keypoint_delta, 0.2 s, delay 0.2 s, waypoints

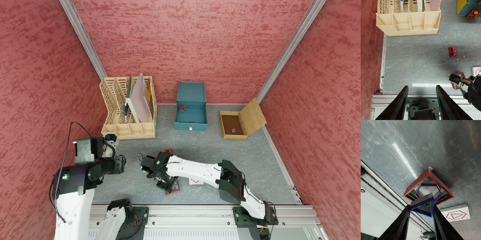R -46 739 170, 6 99 -10, 45 6 89, 40. L -262 565 224, 0 86 51, 100 -1 1, 56. Camera 799, 1 78 63, 100 -1 0

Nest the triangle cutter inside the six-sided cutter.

R501505503521503536485498464 L500500500505501499496499500
